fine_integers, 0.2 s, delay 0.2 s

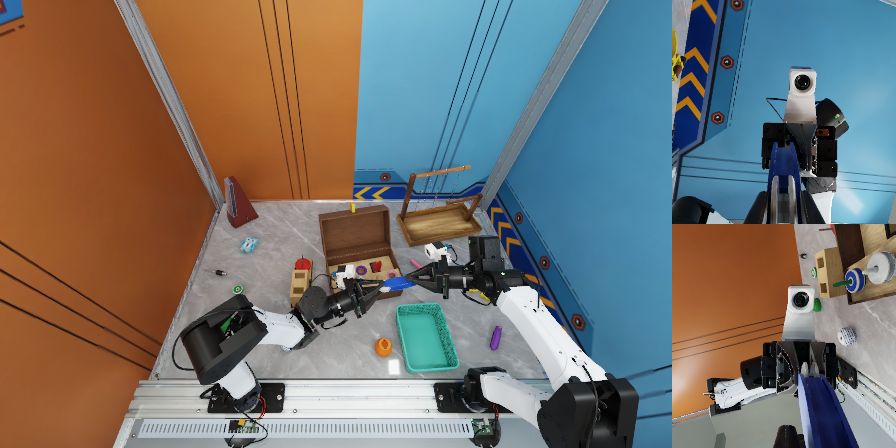R 229 -129 249, 14 96 -25, -17 -23 -96, 0. L 223 -55 213, 35 -93 13, 19 21 96, 19. Camera -127 59 879, 65 1 -76, 0 -100 -1
22927,-12894,24933,-18092,2552,-121,0,22338,-5542,21303,13674,4389,838,1866

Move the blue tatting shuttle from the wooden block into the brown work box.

23257,-13037,24693,-18236,2680,-222,0,22311,-5026,24400,12652,3957,1205,0
